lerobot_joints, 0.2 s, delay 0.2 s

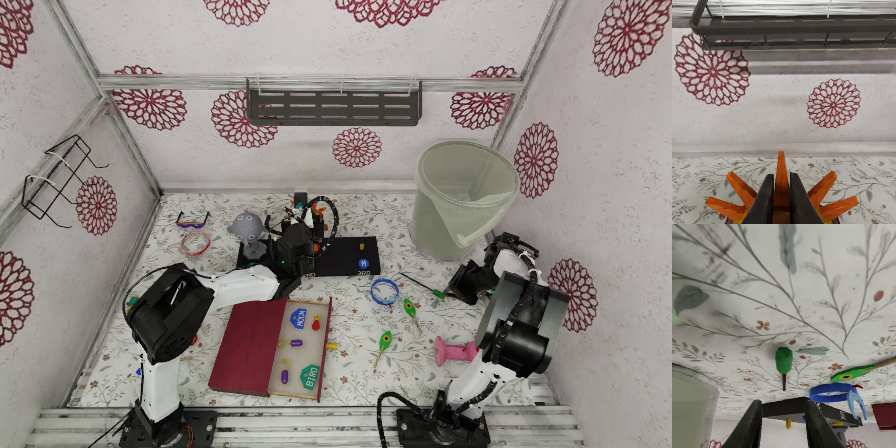R joints -27 101 64 -50 -26 102, 320 -382 64, 27 36 -89, -80 60 0, 31. L joints -44 114 70 44 -45 2, 467 14 239, 100 1 0, 1 -100 -3, 10. Camera -134 -58 887, 64 -1 -77, -1 -100 1
{"right_j1.pos": -26.7, "right_j2.pos": 100.7, "right_j3.pos": 64.3, "right_j4.pos": -49.8, "right_j5.pos": -26.4, "right_j6.pos": 101.8, "right_grip.pos": 33, "left_j1.pos": -43.9, "left_j2.pos": 114.2, "left_j3.pos": 70.3, "left_j4.pos": 43.6, "left_j5.pos": -45.1, "left_j6.pos": 1.8, "left_grip.pos": 11}

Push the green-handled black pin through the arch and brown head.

{"right_j1.pos": -23.6, "right_j2.pos": 103.2, "right_j3.pos": 61.2, "right_j4.pos": -41.8, "right_j5.pos": -26.1, "right_j6.pos": 105.3, "right_grip.pos": 32, "left_j1.pos": -43.9, "left_j2.pos": 114.2, "left_j3.pos": 70.3, "left_j4.pos": 43.6, "left_j5.pos": -45.1, "left_j6.pos": 1.8, "left_grip.pos": 0}
